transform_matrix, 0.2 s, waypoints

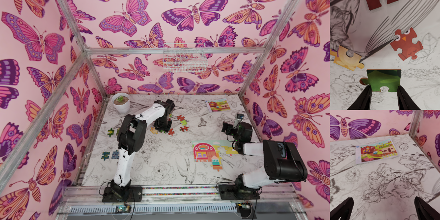R 379 -357 94, 90 -13 -42, -16 -99 -3, 92. L 351 91 62, 0 -1 -100, -31 -95 1, 40. Camera -137 90 879, 63 -1 -77, -2 -100 0
right matrix: 0.410 -0.157 0.898 0.379 -0.089 -0.987 -0.131 -0.357 0.908 -0.026 -0.419 0.094; gripper: 0.092
left matrix: 0.951 -0.308 -0.004 0.351 -0.308 -0.951 -0.010 0.091 0.000 0.011 -1.000 0.062; gripper: 0.040

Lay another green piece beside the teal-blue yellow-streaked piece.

right matrix: 0.409 -0.156 0.899 0.379 -0.089 -0.987 -0.131 -0.357 0.908 -0.027 -0.418 0.094
left matrix: 0.955 -0.296 0.037 0.349 -0.294 -0.955 -0.037 0.130 0.046 0.025 -0.999 0.083; gripper: 0.036
